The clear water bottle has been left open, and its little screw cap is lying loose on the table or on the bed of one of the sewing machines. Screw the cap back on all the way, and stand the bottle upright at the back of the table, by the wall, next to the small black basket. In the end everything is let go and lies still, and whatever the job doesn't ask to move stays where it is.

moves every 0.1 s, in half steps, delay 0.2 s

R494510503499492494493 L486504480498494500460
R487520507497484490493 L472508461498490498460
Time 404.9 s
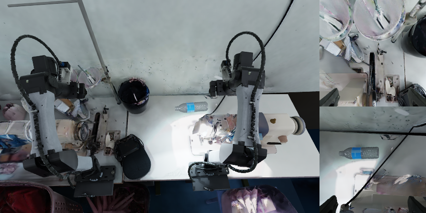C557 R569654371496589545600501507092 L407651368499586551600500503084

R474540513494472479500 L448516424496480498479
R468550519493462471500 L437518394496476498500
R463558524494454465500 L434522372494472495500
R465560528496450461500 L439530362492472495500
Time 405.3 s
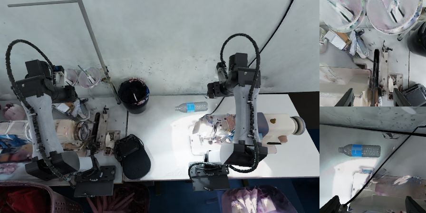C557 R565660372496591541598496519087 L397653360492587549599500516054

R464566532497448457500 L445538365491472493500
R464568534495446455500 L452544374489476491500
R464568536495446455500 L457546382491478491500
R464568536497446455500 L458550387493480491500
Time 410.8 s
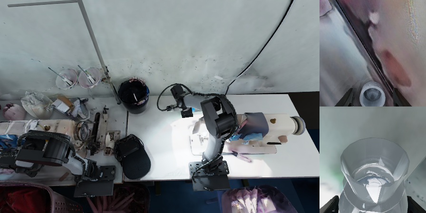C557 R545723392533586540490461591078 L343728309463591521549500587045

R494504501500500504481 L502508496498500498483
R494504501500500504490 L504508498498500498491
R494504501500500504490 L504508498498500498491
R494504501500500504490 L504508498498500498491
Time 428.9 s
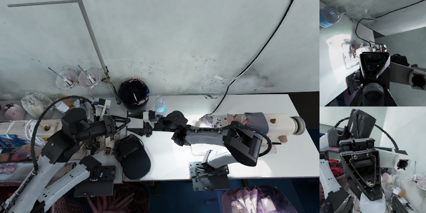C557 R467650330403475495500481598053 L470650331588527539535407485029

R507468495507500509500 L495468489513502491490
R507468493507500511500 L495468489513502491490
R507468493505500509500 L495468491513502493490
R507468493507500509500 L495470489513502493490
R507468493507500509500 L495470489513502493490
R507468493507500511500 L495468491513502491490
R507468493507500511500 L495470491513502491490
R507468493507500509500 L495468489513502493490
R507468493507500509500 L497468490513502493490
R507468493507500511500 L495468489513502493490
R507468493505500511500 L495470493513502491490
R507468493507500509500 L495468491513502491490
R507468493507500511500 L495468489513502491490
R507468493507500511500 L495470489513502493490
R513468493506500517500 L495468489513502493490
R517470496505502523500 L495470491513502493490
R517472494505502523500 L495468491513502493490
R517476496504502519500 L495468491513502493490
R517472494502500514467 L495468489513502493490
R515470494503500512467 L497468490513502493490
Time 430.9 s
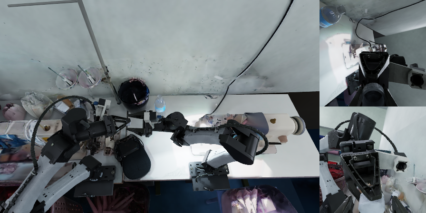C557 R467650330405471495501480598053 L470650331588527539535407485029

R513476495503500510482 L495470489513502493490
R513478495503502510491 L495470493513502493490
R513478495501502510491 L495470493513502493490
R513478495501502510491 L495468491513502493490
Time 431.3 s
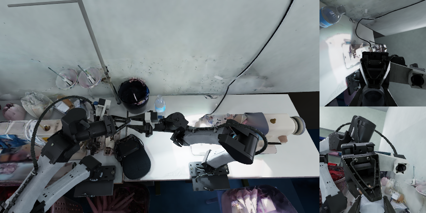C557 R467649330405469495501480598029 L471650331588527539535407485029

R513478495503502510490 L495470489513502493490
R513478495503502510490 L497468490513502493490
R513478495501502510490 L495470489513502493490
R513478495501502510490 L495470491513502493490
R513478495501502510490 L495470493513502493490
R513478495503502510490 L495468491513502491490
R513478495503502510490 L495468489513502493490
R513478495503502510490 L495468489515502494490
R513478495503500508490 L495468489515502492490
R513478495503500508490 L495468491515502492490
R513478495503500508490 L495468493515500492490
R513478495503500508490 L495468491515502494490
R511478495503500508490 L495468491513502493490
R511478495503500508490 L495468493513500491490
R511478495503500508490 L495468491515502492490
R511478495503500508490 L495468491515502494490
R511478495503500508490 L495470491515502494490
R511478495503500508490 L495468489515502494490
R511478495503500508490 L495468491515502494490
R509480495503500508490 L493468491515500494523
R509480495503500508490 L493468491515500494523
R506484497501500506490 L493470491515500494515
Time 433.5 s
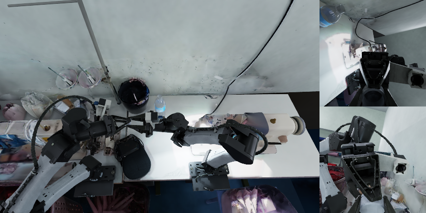C557 R468648330405468495502480598029 L471650331588527539534407485035

L491470491513500493500
L491472491513500493500
L491474491513500493500
R522508502 L485472490513500495536
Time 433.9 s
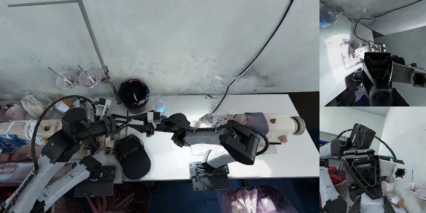C557 R469646329406465495502480598029 L471649331589526539534407484051

R546518505 L479470490513500495536
R556526506505500489490 L475482503518494504518
R549532508510498479490 L479490512527490513500
R536534504516494466490 L485502526534486520500
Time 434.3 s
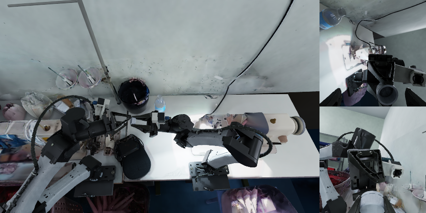C557 R476646330407463496505478597029 L469650333587527542535407486086

R528546503519494452490 L487512545539480527500
R519558506519492442490 L493528560541476531500
R517556510517492440490 L500534574543474531500
R515554512515490439490 L507530579545472531500
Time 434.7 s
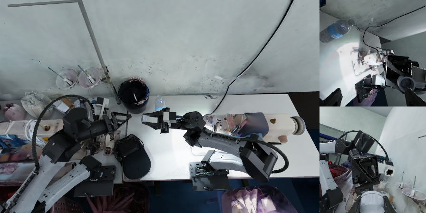C557 R486643331403475494504462593029 L469657339579535551550416479086

R519560510513490439490 L511520580547472527500
R521560506511490441490 L518510576549472526500
R528558503510488443490 L520506577550470524500
R530556501510488443490 L526502573550470524500
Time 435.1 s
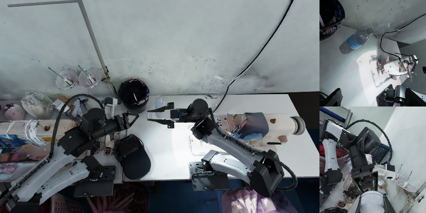C557 R490643334400497494496450587029 L473670348566542562568431475086

R534554500510488445490 L528498572550468522500
R534558498508486445490 L533496566548468521500
R537562496508486445490 L535496562546466521500
R541560495508484443490 L540488557546466519500
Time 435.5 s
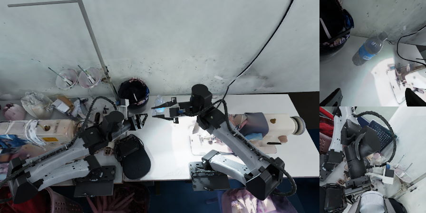C557 R493643338401516496487441580029 L480680355552545572581448474086

R545556493510484443490 L542486553544466517500
R551554496515484439490 L545480549542466517500
R557552496515484435490 L549470548541466515500
R566550499518480430490 L555460546543466511500
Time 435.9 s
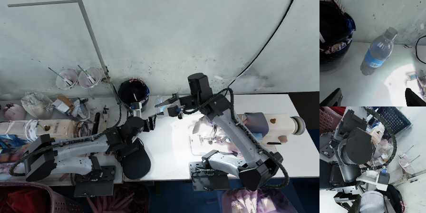C557 R498646342408539497471436571029 L488690361535543583592469477086

R574546502518478426490 L557460545543466511500
R570544500514478429490 L551468544541464515500
R567542493509480435490 L547474544538464516500
R552538486502482446490 L536470542535466514500
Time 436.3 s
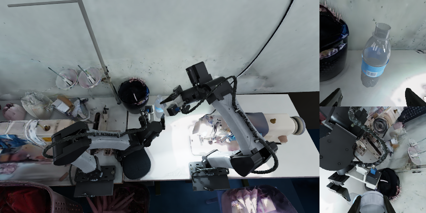C557 R506647348426567504446437556029 L499695367516531594598488487086

R538532482497484455490 L524470537531470514500
R525528479491488469490 L510468535523478507500
R517526474486490478490 L504468535516484500500
R513522473483492486490 L499466526513490495500
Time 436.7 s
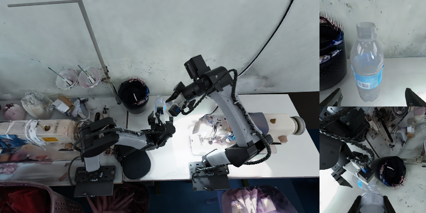C557 R510649350438578507434443550029 L504698371504522598600498496086

R509518473483492490490 L500464520509494495500
R505516474483492492490 L500466516507494495500
R505514474483494492490 L501470512506496497500
R503514474483494492490 L501470512504496496500
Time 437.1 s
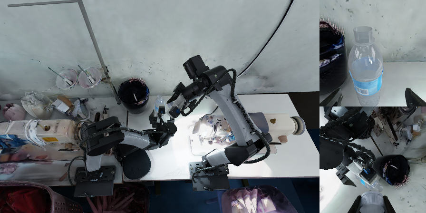C557 R511650350441580507432445549029 L504697373502519598600498498086

R503514474483494494490 L501472510504496496500
R503514474483494494490 L501472510504496496500
R503514474483494494490 L501472510504496496500
R503514474483494494490 L501472510504496496500
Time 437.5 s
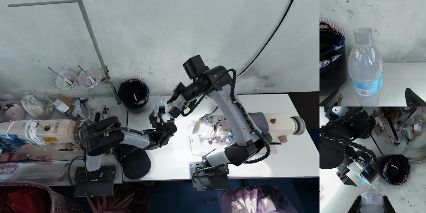C557 R511650350441580507432446549029 L504697373502519598600498498086

R503514474483494494490 L501472510504496496500
R503514474483494494490 L501472510504496496500
R503512476483494494490 L501476510504496496500
R502508480486494496490 L499482508
R500502482490496499490 L498488504
R500498484494496501490 L498490502
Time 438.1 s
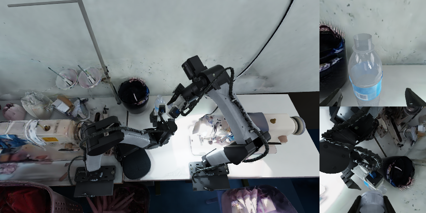C557 R512652348444583502430450551029 L504695374501517599600498500086

R500498486494496501490 L500490500
R499498488494498501490 L500490500
R499498488494498501490 L500490502
R499498488494498501490 L500490502
R499498488494498501490 L500490502
R499498488494498501490 L500490500
R499498488494498501490 L500490500
R499498488494498501490 L500492500
R499498490 L500492500
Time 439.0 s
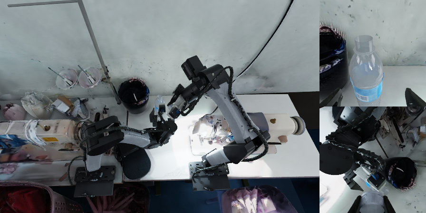C557 R512652348444583501429451551029 L504694374501517599600498500086

R499500494 L500492500
R498500496 L500492500
L500492500
L500492500
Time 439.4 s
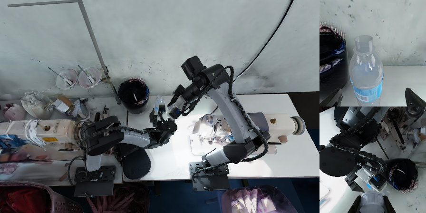C557 R512651347444583500429452551029 L504694374501517599600498500086

L498498504502500498500
L493504505504500498500
L489516511508498501500
L483532510511498505500
L482548514511500509500
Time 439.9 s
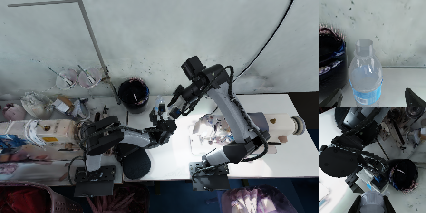C557 R512651346443582499429452551029 L504692375501514599600494500086

L484552516509500511500
L491536523507500507500
L497524526508502505500
L501524524506504505500
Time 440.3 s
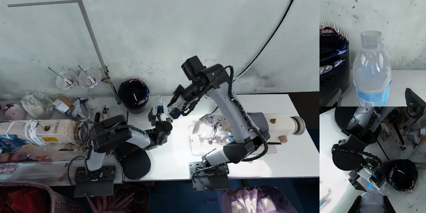C557 R512651346443582499429452551029 L501698379497509600600498503086

L505526523504506504500
L510526521502506504500
L513524524502508504500
L514524522502508504500
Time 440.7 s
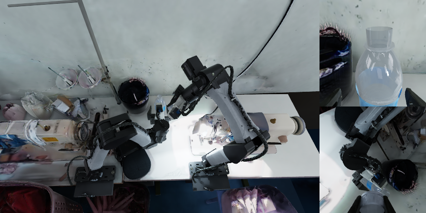C557 R512651346443582499429452551029 L499700382496506600600499505086

L512526519502508504500
L510526515502506504500
L513524512502508504500
L511520507500508504500
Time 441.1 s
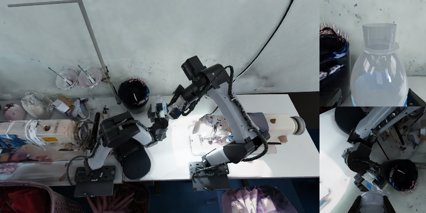C557 R512651346443582499429452551029 L500701385495504600600499505086

L512518503498508504500
L510518501498506504464
L510518501498506504464
L510518501498506504481
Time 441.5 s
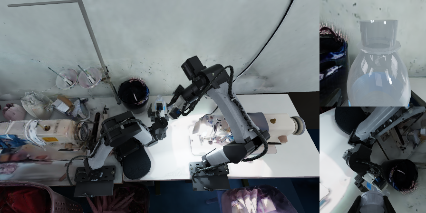C557 R512651346443582499429452551029 L500701386496504600600499504069

L510520501498506504490
L510520501498506504490
L510520499498506504491
R497508508502500500490 L508500499497508506490
